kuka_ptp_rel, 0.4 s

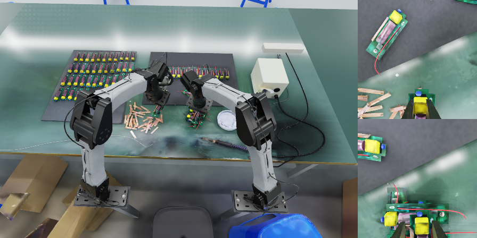R joints 35 126 101 -57 12 58, 397 -78 55, 24 -9 -97, -40 -92 -2, 31. L joints -27 115 92 -48 0 -3, 411 102 90, 28 -15 -95, -41 -91 2, 14. Camera -131 3 836, 52 2 -86, 3 -100 0

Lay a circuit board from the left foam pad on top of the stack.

R: PTP_REL {A1 -0.25, A2 -3.03, A3 1.59, A4 -1.17, A5 -0.11, A6 -1.26}
R: GRIP(30.2)
L: GRIP(7.1)
